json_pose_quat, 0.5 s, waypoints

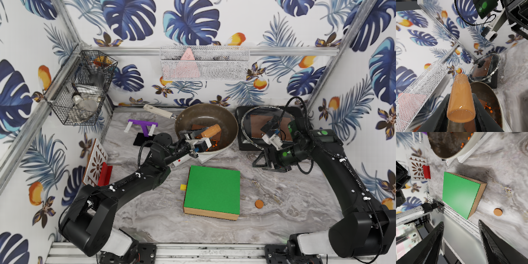R 254 -177 234, 7 66 -75, 14 -75 -65, 59. L 355 18 294, 56 -83 3, -56 -41 -73, 34. Camera -122 54 902, 62 0 -78, 0 -100 1
{"right": {"position": [0.254, -0.177, 0.234], "rotation": [0.350, -0.934, -0.051, -0.057], "gripper": 0.059}, "left": {"position": [0.355, 0.018, 0.294], "rotation": [0.058, 0.436, -0.542, 0.716], "gripper": 0.034}}

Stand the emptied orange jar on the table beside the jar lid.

{"right": {"position": [0.287, -0.151, 0.300], "rotation": [0.468, -0.883, -0.014, -0.032], "gripper": 0.060}, "left": {"position": [0.326, 0.016, 0.335], "rotation": [0.039, 0.338, -0.495, 0.800], "gripper": 0.000}}
